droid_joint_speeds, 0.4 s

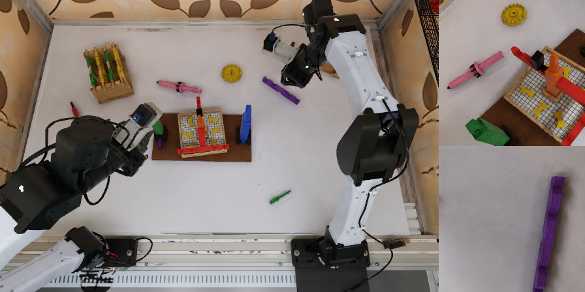R joints 8 124 116 -71 -14 -49, 452 -202 138, 14 27 -95, 85 -52 -3, 21. L joints -40 55 60 -43 -7 13, 241 135 277, 68 -40 -61, -65 -72 -25, 19. Camera 7 -18 856, 33 0 -94, 0 -100 0

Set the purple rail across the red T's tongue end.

[-0.11, -0.01, -0.07, 0.06, 0.00, 0.04, 0.79, 0.00, 0.00, 0.00, 0.00, 0.00, 0.00, 0.82]
